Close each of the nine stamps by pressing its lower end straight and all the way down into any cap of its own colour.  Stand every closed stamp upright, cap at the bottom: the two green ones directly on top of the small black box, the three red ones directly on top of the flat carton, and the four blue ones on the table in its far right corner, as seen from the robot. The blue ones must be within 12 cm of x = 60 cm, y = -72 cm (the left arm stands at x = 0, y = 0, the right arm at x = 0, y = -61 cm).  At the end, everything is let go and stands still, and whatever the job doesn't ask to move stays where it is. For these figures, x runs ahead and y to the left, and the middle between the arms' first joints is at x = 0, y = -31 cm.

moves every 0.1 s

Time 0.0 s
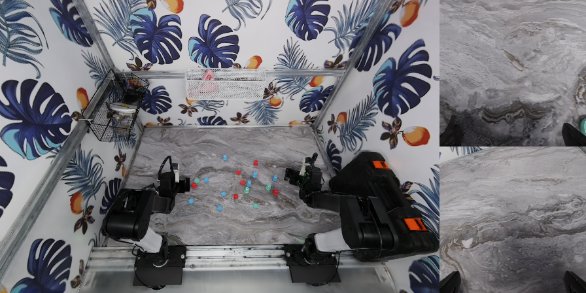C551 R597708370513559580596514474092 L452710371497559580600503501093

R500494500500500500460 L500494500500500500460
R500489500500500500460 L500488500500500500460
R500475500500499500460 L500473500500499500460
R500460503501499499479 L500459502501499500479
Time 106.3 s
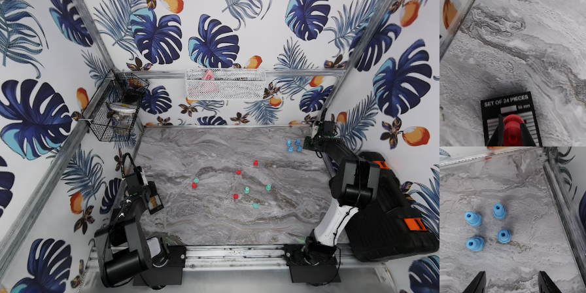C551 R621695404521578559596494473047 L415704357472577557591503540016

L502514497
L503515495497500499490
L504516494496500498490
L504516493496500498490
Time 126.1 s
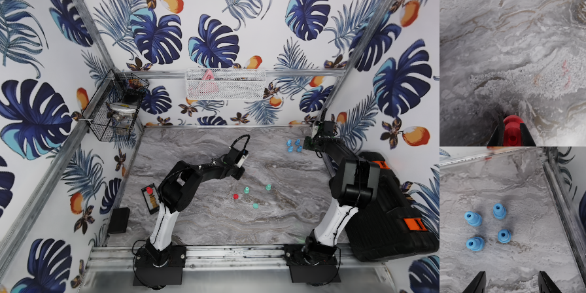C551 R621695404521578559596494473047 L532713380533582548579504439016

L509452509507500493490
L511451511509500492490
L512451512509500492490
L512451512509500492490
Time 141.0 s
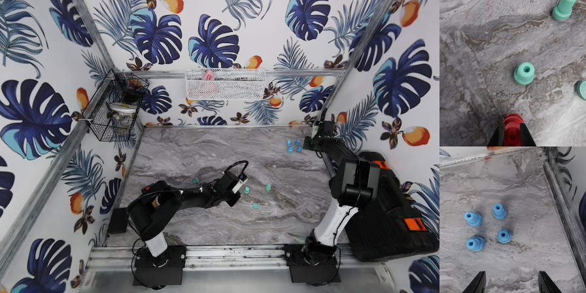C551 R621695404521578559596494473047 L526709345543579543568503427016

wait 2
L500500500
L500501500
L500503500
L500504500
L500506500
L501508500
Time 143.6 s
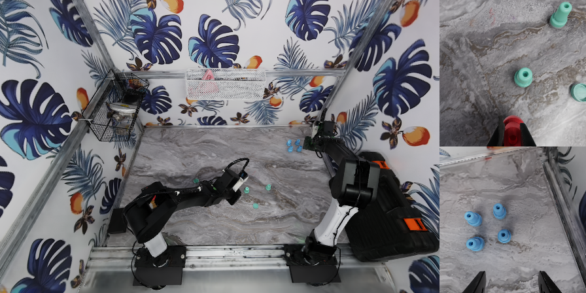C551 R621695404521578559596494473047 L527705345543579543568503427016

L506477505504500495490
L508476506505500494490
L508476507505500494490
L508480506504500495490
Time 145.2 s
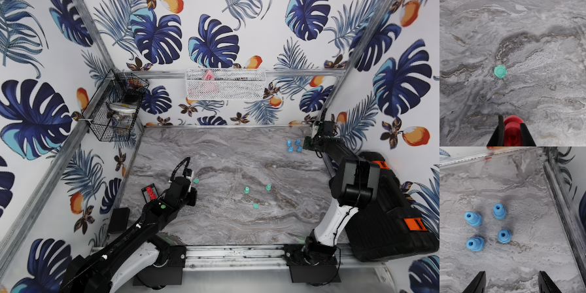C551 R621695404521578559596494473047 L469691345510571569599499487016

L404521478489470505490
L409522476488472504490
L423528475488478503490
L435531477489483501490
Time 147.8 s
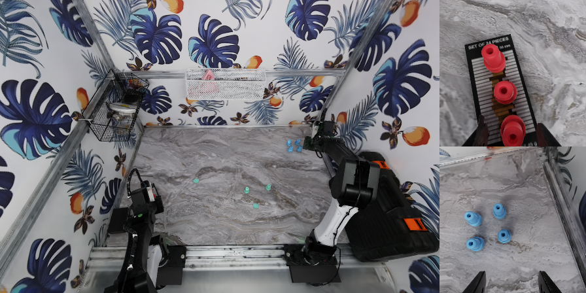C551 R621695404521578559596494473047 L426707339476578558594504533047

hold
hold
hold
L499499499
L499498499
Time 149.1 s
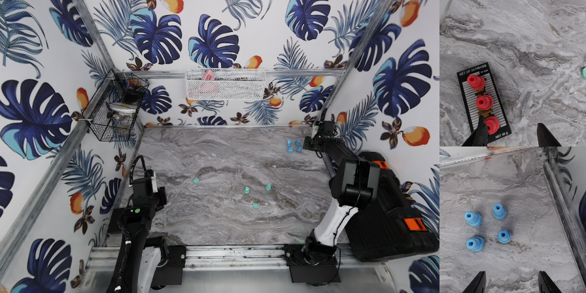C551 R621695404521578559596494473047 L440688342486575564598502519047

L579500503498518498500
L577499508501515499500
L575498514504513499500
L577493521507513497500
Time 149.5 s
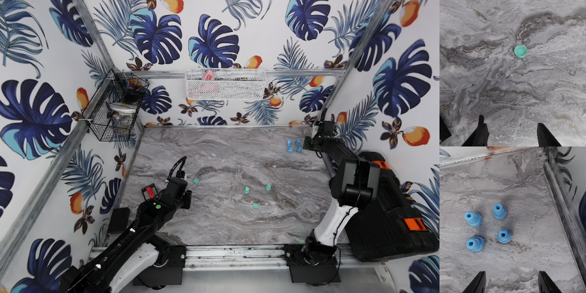C551 R621695404521578559596494473047 L469693340504579561599503490047

L581488525509513495500
L586486528511515494500
L590484527511517493500
L592485527511519493500
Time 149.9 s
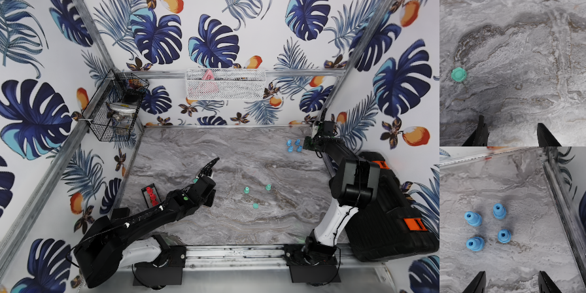C551 R621695404521578559596494473047 L495695345517578561595503470047

L594486525510521493500
L597488523509523494500
L599489520508525494500
L600490518507526494500
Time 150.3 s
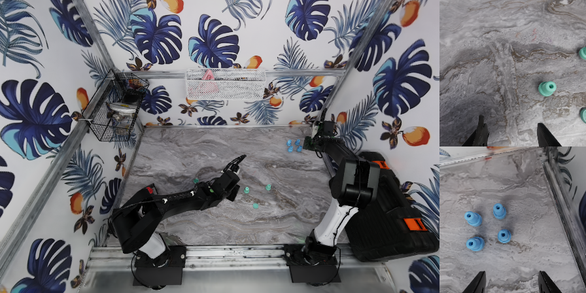C551 R621695404521578559596494473047 L520695350530574560588501453047

L599492515507527495500
L598494513507528496500
L590497510506527497500
L583501507505526497500
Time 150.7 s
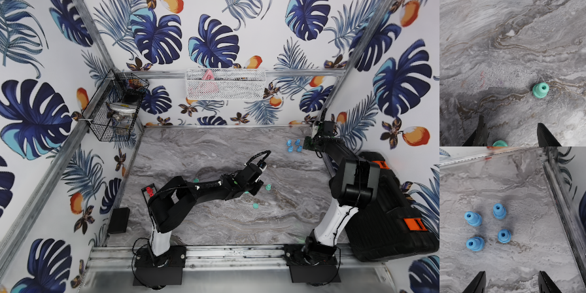C551 R621695404521578559596494473047 L553695356549569553573501432047

L565507504504522498500
L552514501503518499500
L532516497502513500500
L520515496502509500500
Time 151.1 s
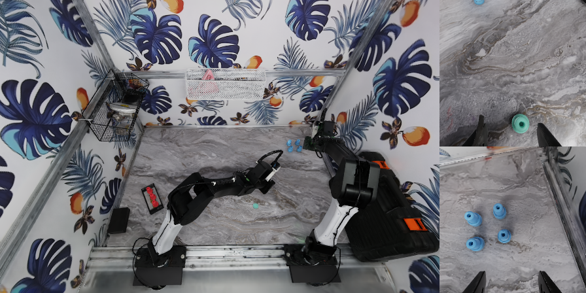C551 R621695404521578559596494473047 L566700357556568547563502422047

L512507496502507499500
L510501498502505499500
L509501498501504499500
L507502498501504500500
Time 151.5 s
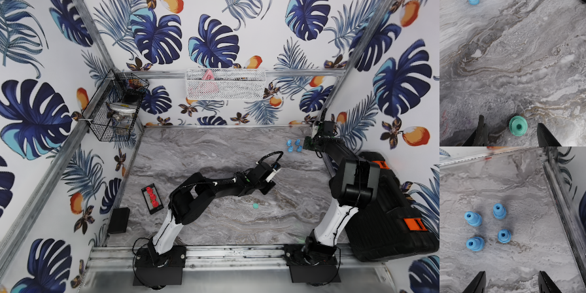C551 R621695404521578559596494473047 L567701357557568546561502421047

L507502498501504500500
L507502498501503500500
L507502499
L505500499
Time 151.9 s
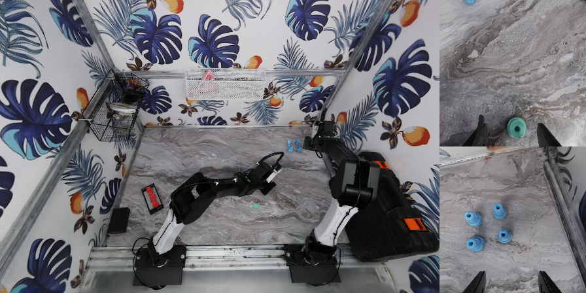C551 R621695404521578559596494473047 L568702356558568545559503420047

L504498499
L502498499
L501498500
hold
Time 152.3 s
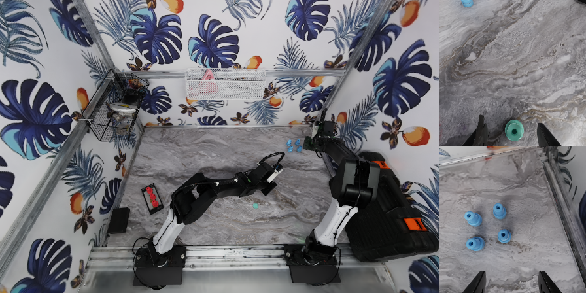C551 R621695404521578559596494473047 L569701356559567545559503419047

hold
hold
L499503500500500500485
L499507500500500500485
L499516499500500500492
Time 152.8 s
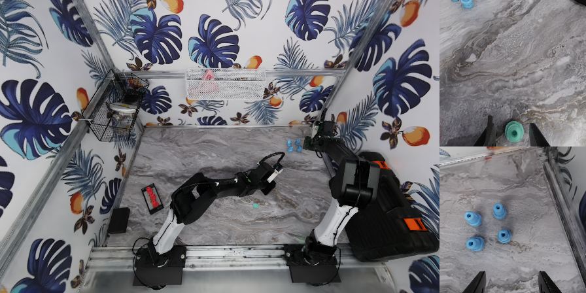C551 R621695404521578559596494473047 L569701356559566545559503419033

L498526498
L497532497
L495535496
L495528496
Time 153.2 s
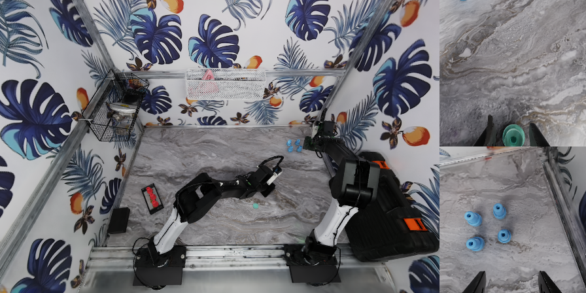C551 R621695404521578559596494473047 L570708356560566545559503419033

L495520497
L495512497
L495510497
L494510497
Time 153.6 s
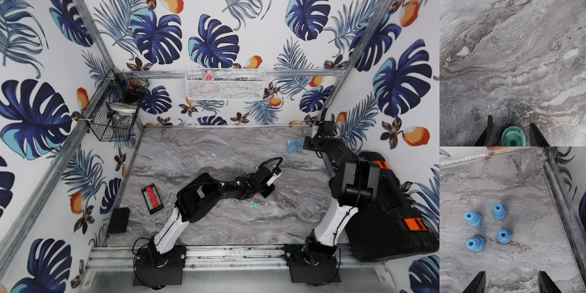C551 R621695404521578559596494473047 L570709356560565546559503419033

L494511496
L493512496
L493512496
L494511496
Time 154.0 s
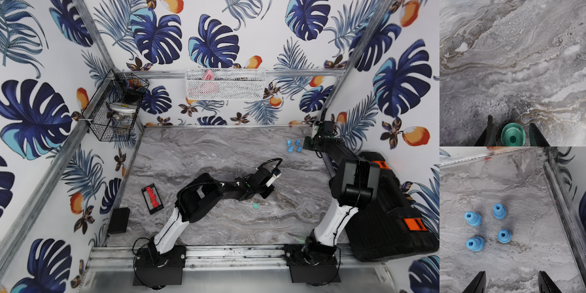C551 R621695404521578559596494473047 L569711356560566545558503419033

L496506498
L498503499
hold
hold
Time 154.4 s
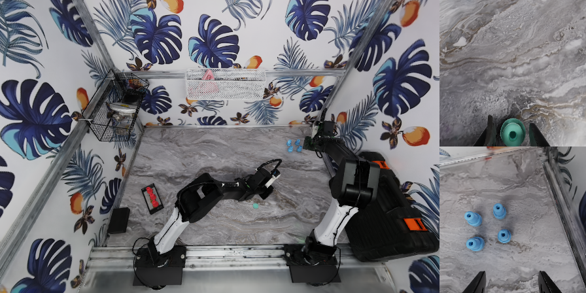C551 R621695404521578559596494473047 L568712355559567545558503419033

hold
hold
L500500500500500500467
L500500500500500500467
L500500500500500500485
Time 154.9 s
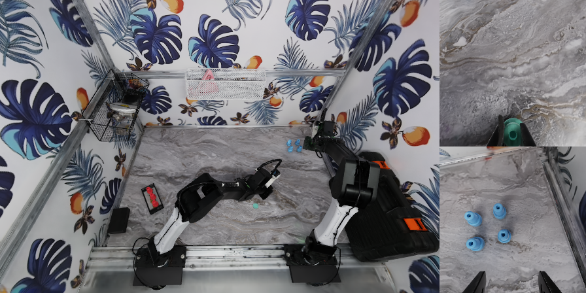C551 R621695404521578559596494473047 L568712355559567545558503419016

L500500500500500500484
L500500500500500500484
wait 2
L500493500
L500485500
L499473500
L499461499
L492454492
L488448486501501498490
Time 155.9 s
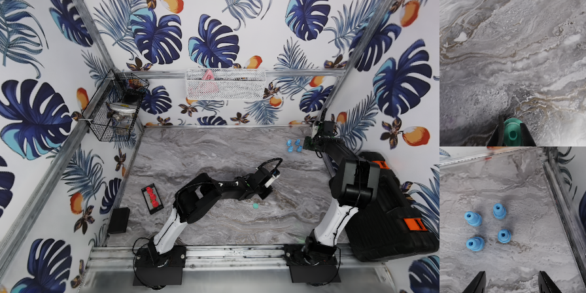C551 R621695404521578559596494473047 L567709354557570543558503419016

L478450475502503496490
L467461464502504497490
L460475457501505498490
L461481456502505497490
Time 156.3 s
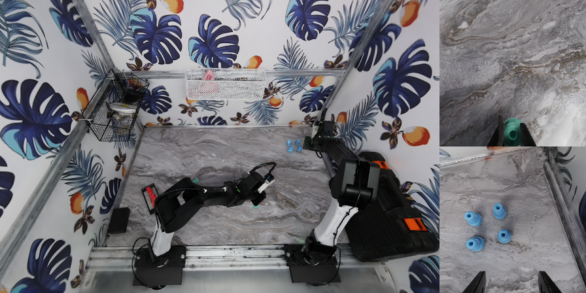C551 R621695404521578559596494473047 L555703341557571541555503417016

L470484464502505495490
L479486472503504494490
L492488487504503493490
L500491495503502493490
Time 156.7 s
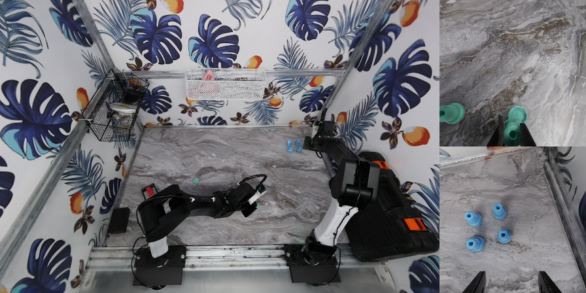C551 R621695404521578559596494473047 L546705331559571538552503415016

L505487501503501494490
L506484502503501494490
L505485502503501495490
L504487501502501496490
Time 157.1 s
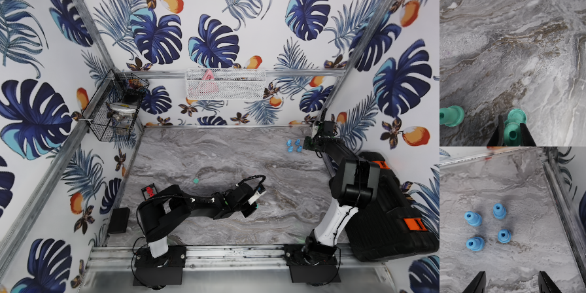C551 R621695404521578559596494473047 L546705331561569539552502415016

L503488501502501497490
L503488501502501497490
L502488501502501497490
L502489501
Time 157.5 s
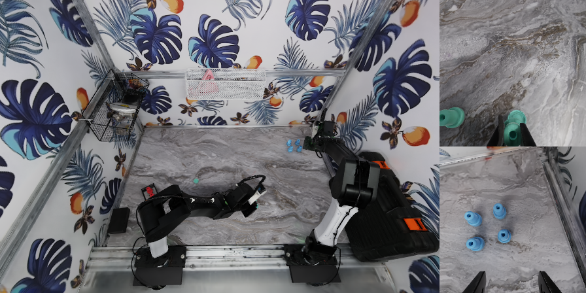C551 R621695404521578559596494473047 L547704331562568540552503415016

L502491501
L501495501
hold
hold
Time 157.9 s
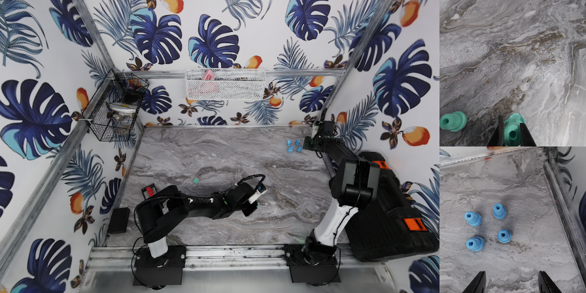C551 R621695404521578559596494473047 L547702332563567540551503414016

hold
L501503500
L503506499
L505510499
L506515499
L505520499
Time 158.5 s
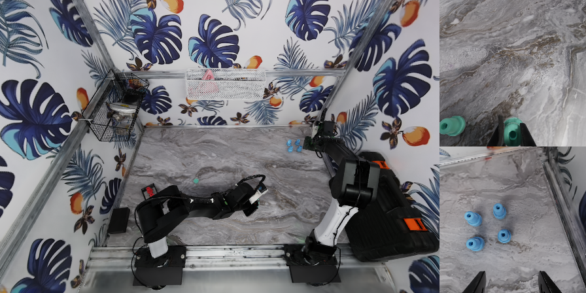C551 R621695404521578559596494473047 L548701331565565540551502414016

L502525499498499503490
L500523500498499503490
L500520500498498502490
L499517500
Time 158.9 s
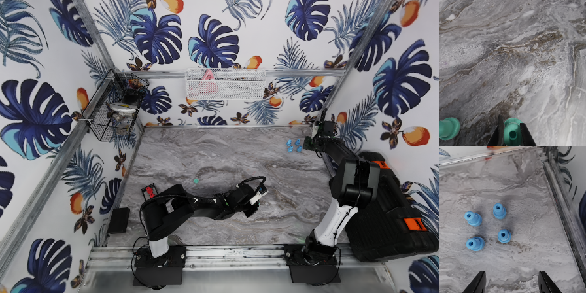C551 R621695404521578559596494473047 L549704332565565540551503414016

L499515499
L499515499499499503490
L499514499498499503490
L498514499498499503490
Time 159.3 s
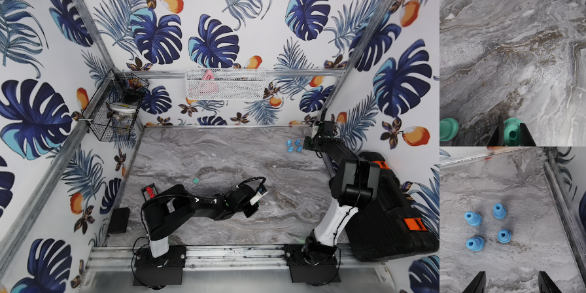C551 R621695404521578559596494473047 L549706331564565540551503414016

L498512499498499503490
L499507500
L500503500
hold
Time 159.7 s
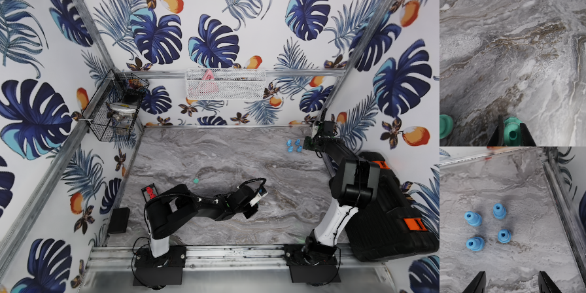C551 R621695404521578559596494473047 L549708331563567539551502414016

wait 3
L500501501
L501501502
L501503502
L502503502
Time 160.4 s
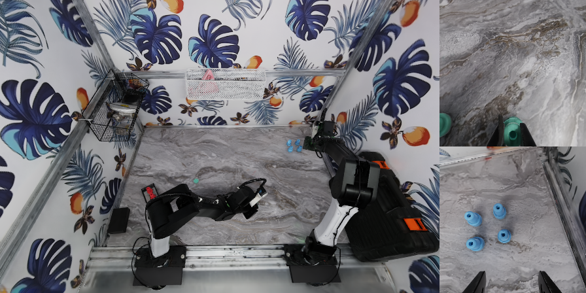C551 R621695404521578559596494473047 L549709331562568539551502414016

L502503502
L502503502
L498510500500500500490
L494518498499500503490
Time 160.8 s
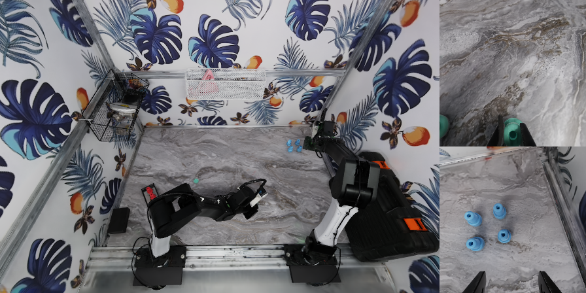C551 R621695404521578559596494473047 L549711331562568539551502414016

L493517498499500503490
L493513498499500503490
L492513497498500504490
L491513496498500504490
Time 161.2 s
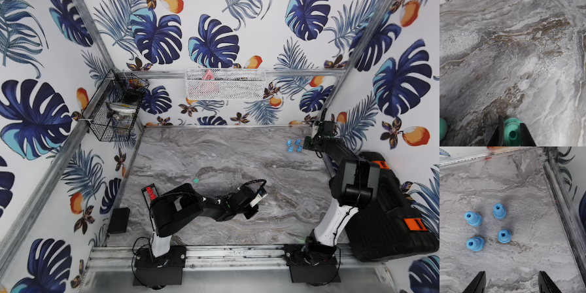C551 R621695404521578559596494473047 L550711332563567539551502414016

L491513496498500504490
L491513496498500504490
L491513496498500504490
L491512497498500504490
L492512497498500505490
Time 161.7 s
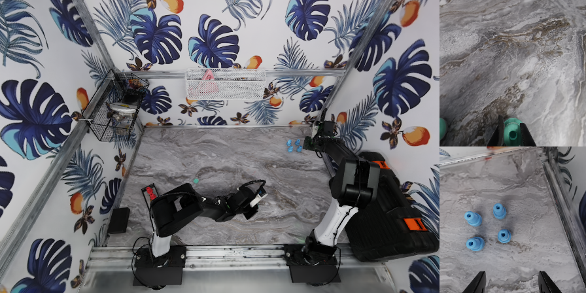C551 R621695404521578559596494473047 L550711331564566539551502414016

L492512497498500505490
L492512497498500505490
L492511497498500505490
L493510497498500504490
L501494501500500499490
L508478504503500495490
L508464504503500495490
L507451503502500496490
L507452504503500495490
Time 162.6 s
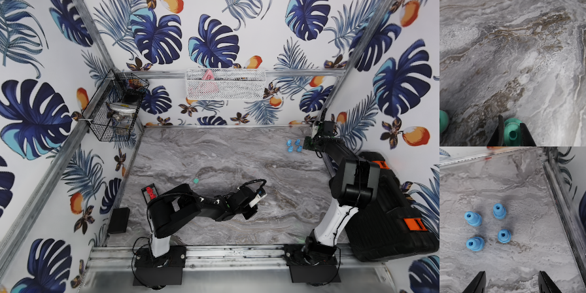C551 R621695404521578559596494473047 L548711330560570538551502414016

L512453506504500492490
L517455509506500489490
L520455510506500488490
L522452511507500486490
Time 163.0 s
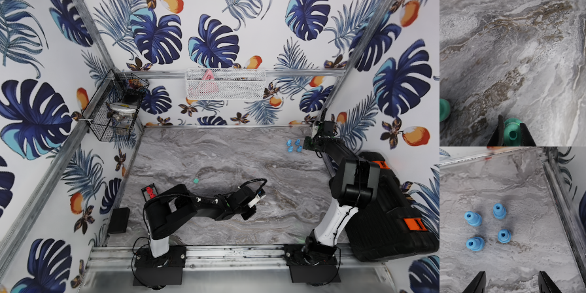C551 R621695404521578559596494473047 L546711330558573536551503414016

L522452511507500486490
L520456510507500487490
L515467508506500489490
L503481506504498493490
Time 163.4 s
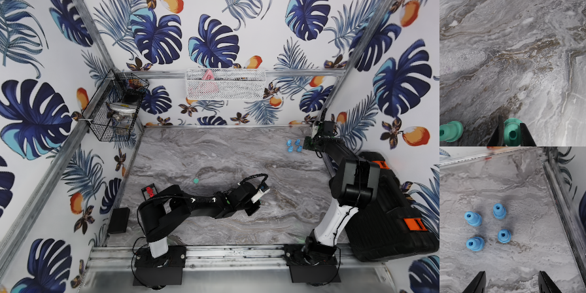C551 R621695404521578559596494473047 L551700332565564541551502414016

L490494505501496498490
L468498508500490500490
L450501509499486501490
L428501515498479502490
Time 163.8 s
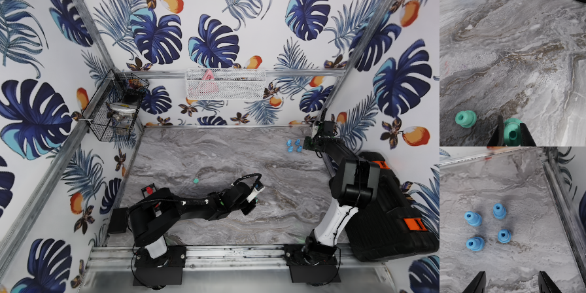C551 R621695404521578559596494473047 L543696333564562546558502418016

L417499521498474502490
L410499522497472503490
L407503520496471504490
L405508518495471505490
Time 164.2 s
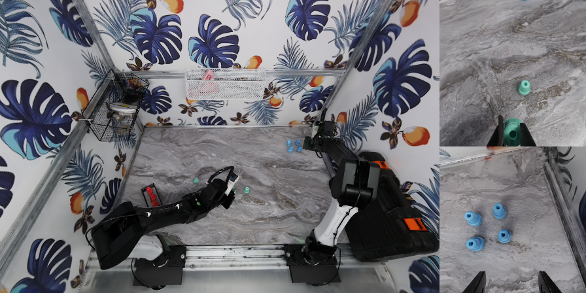C551 R621695404521578559596494473047 L517688342550558564578500438016

L404512516493471506490
L404513513492472506490
L405514511492473506490
L406516503491474506490
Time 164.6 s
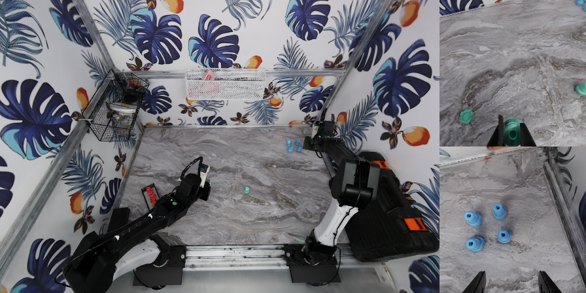C551 R621695404521578559596494473047 L488683352528557577594499466016

L407517496490475505490
L410518484489476505490
L414517476488478504490
L419519466487479504490
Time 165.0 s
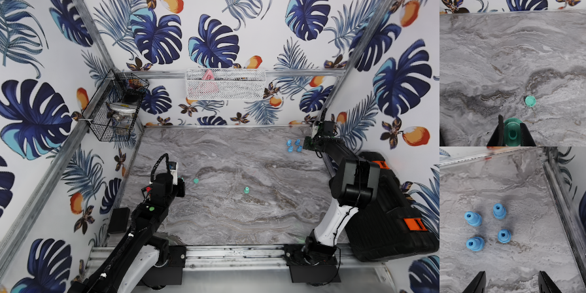C551 R621695404521578559596494473047 L456679352501556583600499499016

L422521461486480502490
L425521458486481501490
L428520459486482499490
L433516461487484498490
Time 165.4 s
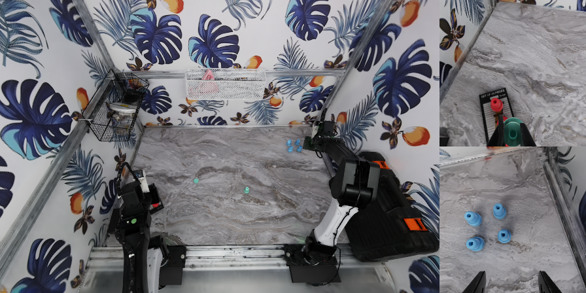C551 R621695404521578559596494473047 L424679342472559575594502534016

L438508466490486497490
L441503471494488497490
L442503476496489496490
L450515481497491496490
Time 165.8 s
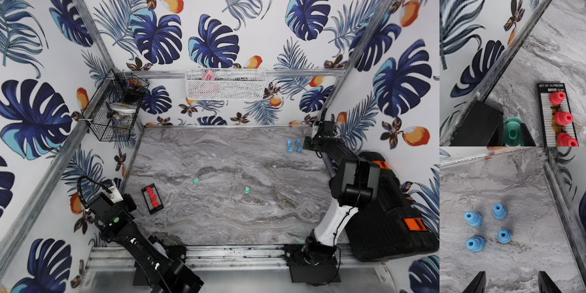C551 R621695404521578559596494473047 L399680330455565561582503558016

L456522488499493498490
L471536495501497500490
L481549498502499500490
L493552500
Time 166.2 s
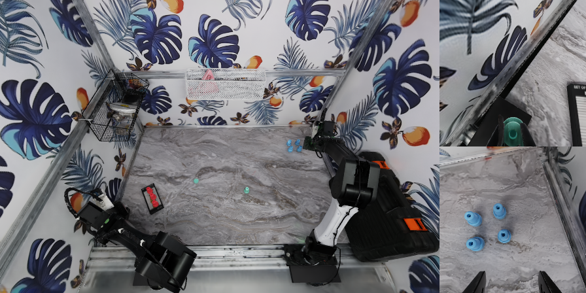C551 R621695404521578559596494473047 L389692327452568555577502564016

L496544502
L497527505503502503490
L497518504503502503490
L499512503502502502490
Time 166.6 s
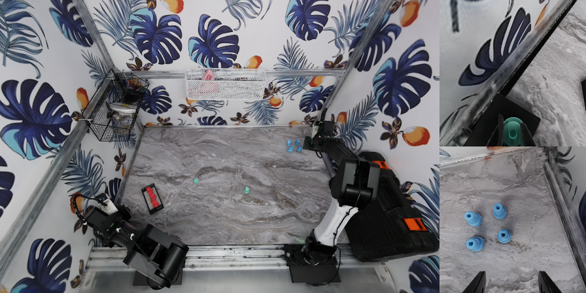C551 R621695404521578559596494473047 L387700327451566556577503564016

L502512502
L505513501
L507514500500502497490
L508514499499502496490
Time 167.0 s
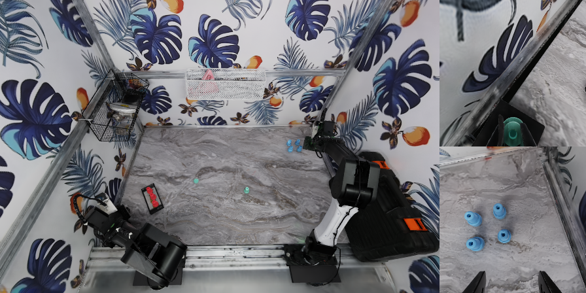C551 R621695404521578559596494473047 L386700328449564557577504564016

L508514499499502495490
L509514499499502495490
L509514499499502495490
L508512499499502496490
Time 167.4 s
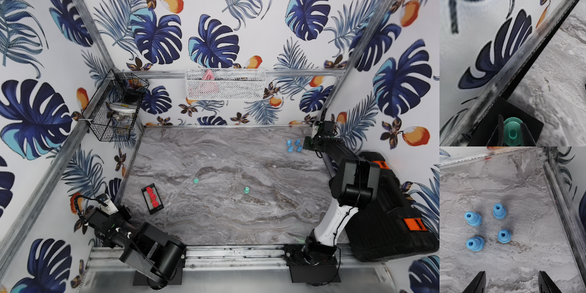C551 R621695404521578559596494473047 L387702328450566557577503564016

L506507500500502497490
L503503500
L502502500
L501502499
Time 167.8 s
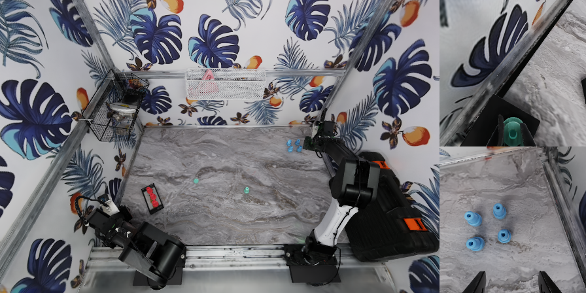C551 R621695404521578559596494473047 L388703328452566558578502562016

L500502499
L500502499
L500502499
L501502498
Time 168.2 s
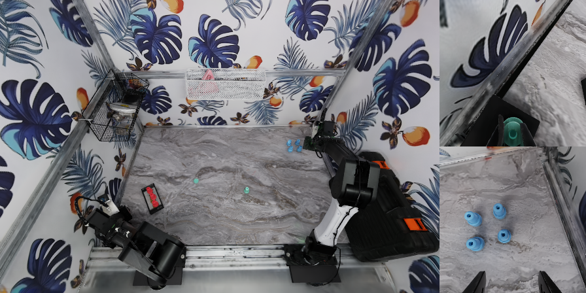C551 R621695404521578559596494473047 L388703328452566559578501562016

L501502498
L501501498
L501502499
L501502499
L501501498
L501502498
L501501499
L501501499
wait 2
L500500499499499500532
L500499499499499500532
